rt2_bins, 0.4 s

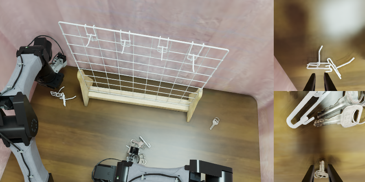R 45 25 18, -2 -1 -100, -23 -97 1, 25. L 421 338 66, -1 1 -100, -34 -94 -1, 17. Camera 16 2 947, 40 -1 -92, -1 -100 1

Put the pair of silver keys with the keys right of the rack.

0 128 128 128 127 128 127 213 128 128 128 128 128 128 207
